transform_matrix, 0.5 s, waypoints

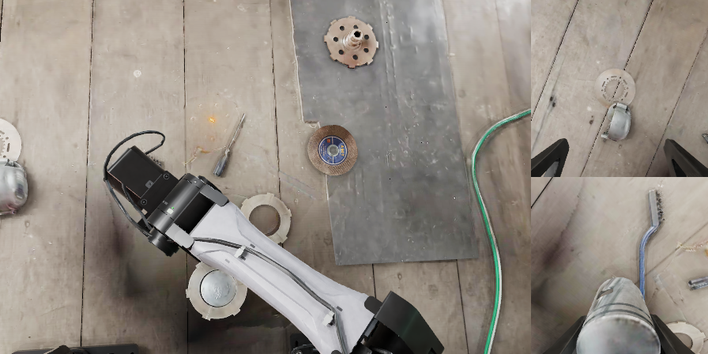R 245 68 76, 10 12 -99, 73 -68 -1, 58. L 340 372 188, 38 14 -92, 37 -93 1, 92. Camera 178 21 767, 18 -15 -97, -3 -99 15
right matrix: 0.677 0.729 0.099 0.245 0.719 -0.684 0.121 0.068 0.156 -0.011 -0.988 0.076; gripper: 0.058
left matrix: 0.849 0.370 0.378 0.340 0.342 -0.929 0.141 0.372 0.403 0.009 -0.915 0.188; gripper: 0.092

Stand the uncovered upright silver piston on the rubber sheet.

right matrix: 0.965 0.191 0.180 0.259 0.188 -0.982 0.033 -0.142 0.183 0.002 -0.983 0.101; gripper: 0.018
left matrix: 0.848 0.370 0.379 0.340 0.342 -0.929 0.141 0.372 0.404 0.010 -0.915 0.188
